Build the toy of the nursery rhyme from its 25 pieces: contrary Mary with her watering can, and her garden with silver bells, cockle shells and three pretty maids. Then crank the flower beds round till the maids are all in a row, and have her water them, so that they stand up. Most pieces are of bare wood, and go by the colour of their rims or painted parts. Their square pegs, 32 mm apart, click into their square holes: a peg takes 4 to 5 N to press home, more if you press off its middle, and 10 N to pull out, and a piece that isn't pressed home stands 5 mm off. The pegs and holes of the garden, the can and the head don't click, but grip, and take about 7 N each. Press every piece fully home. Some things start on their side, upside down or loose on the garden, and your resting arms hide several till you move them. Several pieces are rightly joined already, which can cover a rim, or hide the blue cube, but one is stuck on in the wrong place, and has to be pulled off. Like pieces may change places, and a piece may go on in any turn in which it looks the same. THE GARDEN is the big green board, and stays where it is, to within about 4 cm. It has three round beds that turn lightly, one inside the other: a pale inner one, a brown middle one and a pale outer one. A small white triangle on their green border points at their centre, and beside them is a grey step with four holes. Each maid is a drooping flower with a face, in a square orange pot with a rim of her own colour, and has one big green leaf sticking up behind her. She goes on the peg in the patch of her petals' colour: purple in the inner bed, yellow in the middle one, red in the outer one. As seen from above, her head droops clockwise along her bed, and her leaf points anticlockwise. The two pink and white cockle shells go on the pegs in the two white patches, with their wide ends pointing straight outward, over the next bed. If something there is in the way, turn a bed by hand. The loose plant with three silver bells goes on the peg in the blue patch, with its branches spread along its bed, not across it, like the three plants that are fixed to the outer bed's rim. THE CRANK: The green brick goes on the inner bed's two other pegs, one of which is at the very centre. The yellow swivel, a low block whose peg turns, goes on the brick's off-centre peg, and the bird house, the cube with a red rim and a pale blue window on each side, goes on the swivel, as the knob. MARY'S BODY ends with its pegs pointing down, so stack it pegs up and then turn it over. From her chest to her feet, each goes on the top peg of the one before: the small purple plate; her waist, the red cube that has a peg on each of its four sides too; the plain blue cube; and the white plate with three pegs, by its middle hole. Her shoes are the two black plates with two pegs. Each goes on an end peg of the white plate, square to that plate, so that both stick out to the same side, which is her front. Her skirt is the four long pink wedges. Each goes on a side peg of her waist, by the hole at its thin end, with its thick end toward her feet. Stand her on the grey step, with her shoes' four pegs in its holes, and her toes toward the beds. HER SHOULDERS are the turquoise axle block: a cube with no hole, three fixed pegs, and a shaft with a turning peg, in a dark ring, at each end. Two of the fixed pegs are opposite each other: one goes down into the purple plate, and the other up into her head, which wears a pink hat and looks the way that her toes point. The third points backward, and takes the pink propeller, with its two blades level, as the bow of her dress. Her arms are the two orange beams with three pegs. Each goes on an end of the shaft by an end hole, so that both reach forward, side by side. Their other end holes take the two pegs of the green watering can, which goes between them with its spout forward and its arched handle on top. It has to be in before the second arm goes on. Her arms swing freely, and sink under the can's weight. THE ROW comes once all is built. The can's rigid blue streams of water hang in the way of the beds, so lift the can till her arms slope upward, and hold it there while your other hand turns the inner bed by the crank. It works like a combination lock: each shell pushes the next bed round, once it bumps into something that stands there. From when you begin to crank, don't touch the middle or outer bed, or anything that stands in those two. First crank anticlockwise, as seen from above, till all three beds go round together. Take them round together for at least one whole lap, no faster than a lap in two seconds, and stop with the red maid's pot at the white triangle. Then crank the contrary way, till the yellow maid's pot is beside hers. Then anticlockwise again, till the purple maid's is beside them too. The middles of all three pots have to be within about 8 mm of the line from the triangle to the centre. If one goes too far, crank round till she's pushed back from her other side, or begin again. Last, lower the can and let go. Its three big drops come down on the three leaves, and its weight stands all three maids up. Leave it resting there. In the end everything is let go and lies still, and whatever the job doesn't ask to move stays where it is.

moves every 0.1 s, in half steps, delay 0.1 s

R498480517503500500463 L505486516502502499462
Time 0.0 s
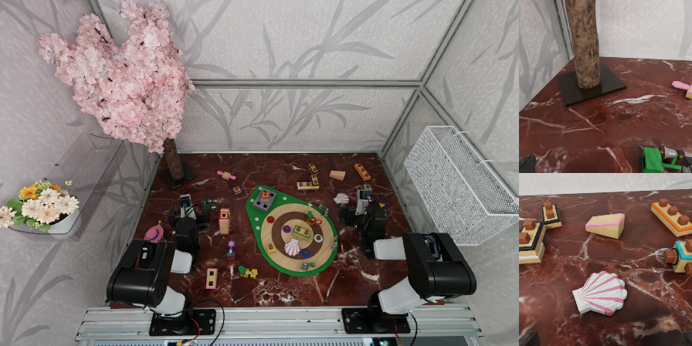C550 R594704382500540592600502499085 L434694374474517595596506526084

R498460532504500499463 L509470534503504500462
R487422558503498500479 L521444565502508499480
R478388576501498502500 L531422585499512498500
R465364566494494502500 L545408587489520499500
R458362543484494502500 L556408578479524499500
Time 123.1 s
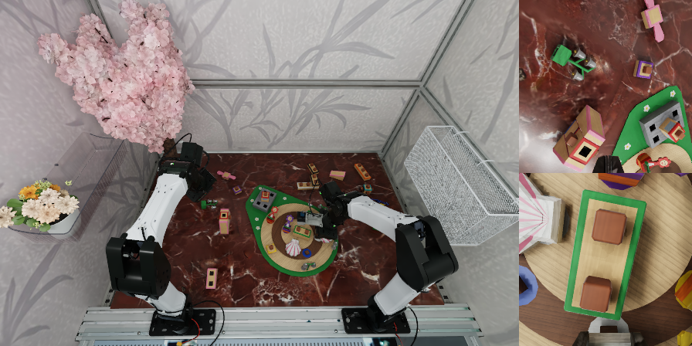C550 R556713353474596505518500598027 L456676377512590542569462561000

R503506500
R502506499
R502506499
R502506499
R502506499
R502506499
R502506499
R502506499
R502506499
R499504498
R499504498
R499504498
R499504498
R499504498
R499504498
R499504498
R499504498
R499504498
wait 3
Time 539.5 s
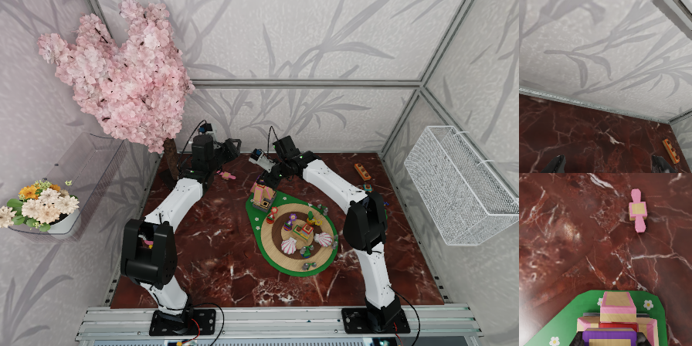C550 R501683396438573528543503590030 L479652412541526587577438483054

R501490512506504501490 L500496500
R501490512506504501490 L500496500
R504490512506504501490 L500496500
R504490512506504501490 L500496500
R503490510506504501490 L500496500
R503490510 L500496500
R503490510 L500496500
R503490510 L500496500
R503490510 L500496500
R503490510 L500496500
R503490510 L500496500
R503496510 L500496500
R502504509503502500490 L500496500
R501510504 L500496500
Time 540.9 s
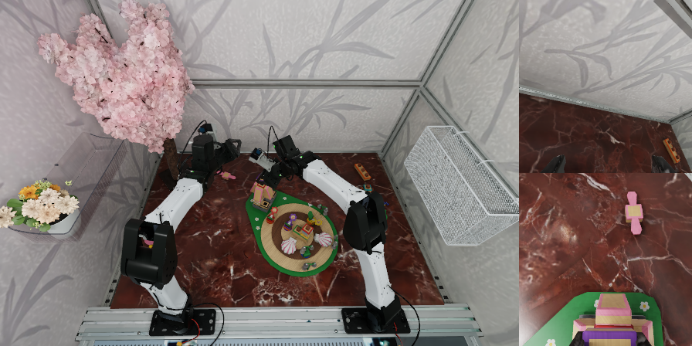C550 R501682397438572530544501590030 L479652412541526587577438483054

R501514502500500497490 L498496501
R503514500
R503510500
R504510502
R503510500
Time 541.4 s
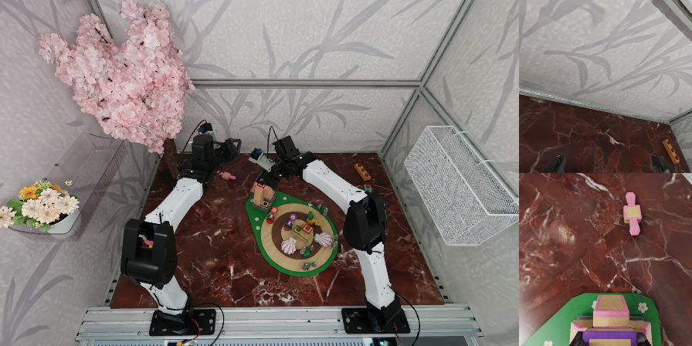C550 R501683397438573530544500590030 L479652413541526587577438483054

R503510500
R503510500
R503510500
R503510500
R503510500
R501508502
R500504500
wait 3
R501504502
R501508502
R501508502
R502508503499502498490
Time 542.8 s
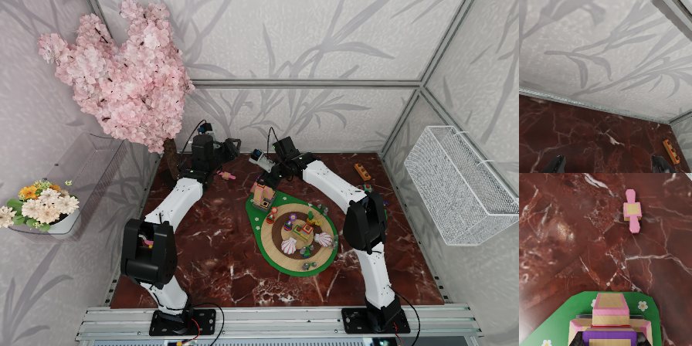C550 R501684397439573530544500590030 L478652413541526588577438483054

R502504503
R502504503
R501504502
hold
hold
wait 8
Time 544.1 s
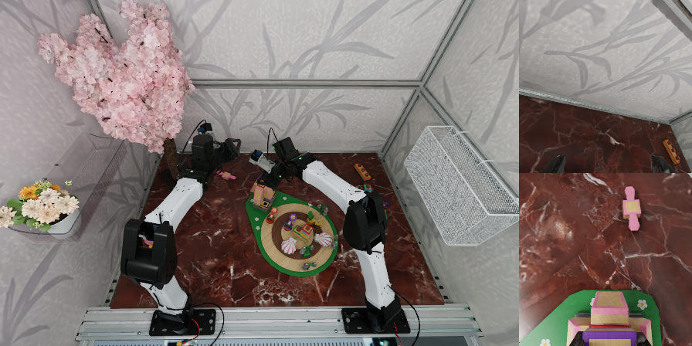C550 R501685397439574530544500590030 L478652413541526588577438483054

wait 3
R501502502
R501504502
R501506502
R501508502
R501506502
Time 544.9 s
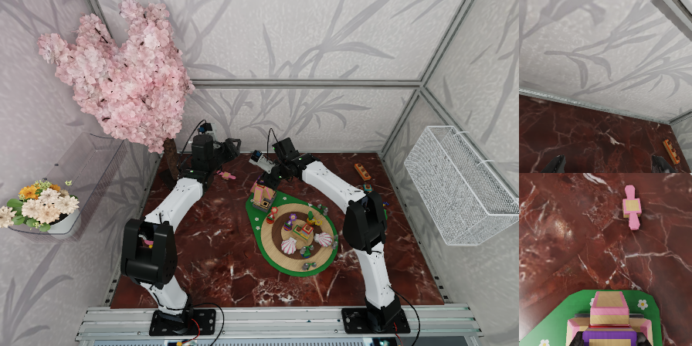C550 R501686397440574530544500590030 L478652413541526588577438483054

hold
hold
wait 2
R503504500
R503506500499500498490
R502508499
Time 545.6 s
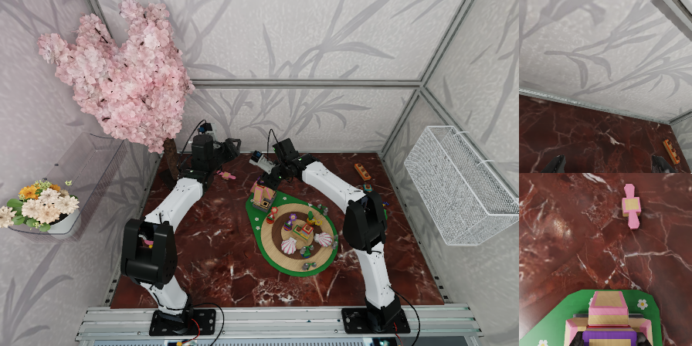C550 R502687398440574530544500590030 L478652413541526588577438483055

R500506500
R500506500
R500508500
R502510499
R500512497
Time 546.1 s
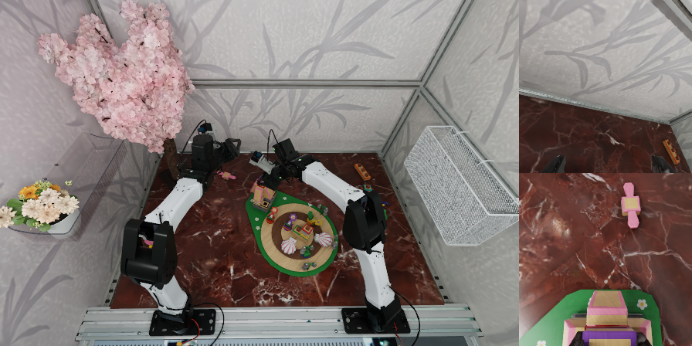C550 R502687398439574530544500590030 L478652413541526588577438483055

R502512496
R503512495
R503512495
R505512493
R505512493
R504512492
R505512493
R505512493495500497490
R504512492495500497490
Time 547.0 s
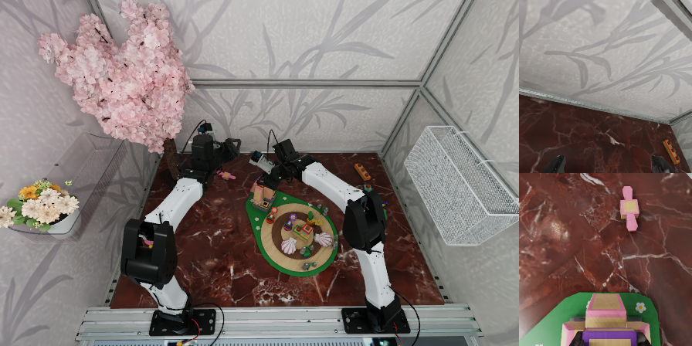C550 R501687398439573531544499590030 L478652413541526588577438483055

R504512492495500497490
R505512493495500497490
R505512493495500497490
R504512492495500497490
R504512492495500497490
R505512493495500497490
R505512493495500497490
R504512492495500497490
R505512493495500497490
R505512493495500497490
R505512493495500497490
R504512492495500497490
R505512493495500497490
R504512492495500497490
R504512492495500497490
R505512493495500497490
R504514492
R504518489
R511544481488500491490
R519570472480500485490
R529596462471502477490
R540624451463504468490
R549648439455504462490
R557672427448504457490
R558670429448504457490
R558670429448504457490
R542630447461502467490
R527592463473502478490
R517564474480500485490
R508534484489500493490
R508532484489500493490
R509534483488500491490
R509536483490500490490
R509536483490500490490
R509536483490500490490
R509536483490500490490
R509536483490500490490
R509536483490500490490
R509536483490500490490
R510536484490500490490
R505512491495500497490
R502490499500500503490
R501486494496500498490
R500484490492500493490
R500476490494500492490
